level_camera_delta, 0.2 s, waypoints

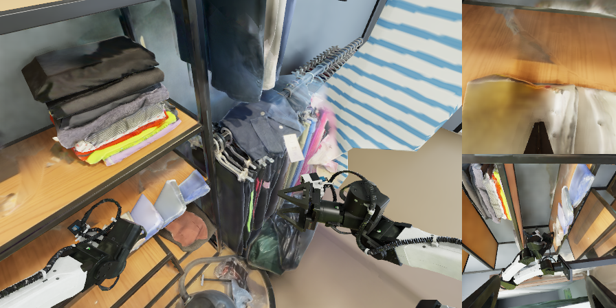R 136 510 275, -94 15 30, 14 99 -6, 90. L -392 659 219, -63 63 46, 58 -2 82, 0. Camera 727, 0 75 66, 100 0 0

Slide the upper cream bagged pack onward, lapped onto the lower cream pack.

R500500500500500500501 L488521480493502496500
